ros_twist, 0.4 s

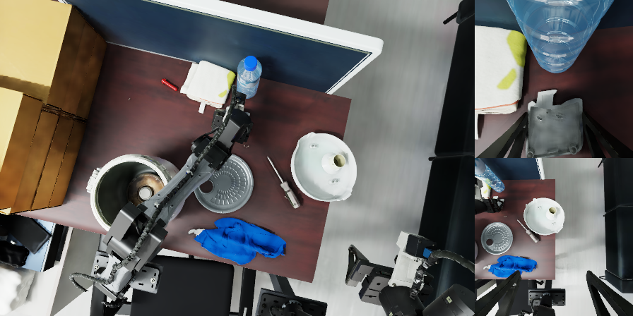R 274 -307 306, 46 1 -89, -1 -100 -2, 93. L 546 41 14, 62 -7 -78, -11 -99 0, 76. Camera 375 6 836, 6 0 -100, 22 -97 1

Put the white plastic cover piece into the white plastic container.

right_twist: {linear: {x: 0.000, y: 0.000, z: 0.000}, angular: {x: 0.00, y: 0.00, z: 0.00}}
right_gripper: {position: 0.093}
left_twist: {linear: {x: -0.066, y: 0.075, z: 0.205}, angular: {x: 0.04, y: 0.11, z: -0.07}}
left_gripper: {position: 0.069}
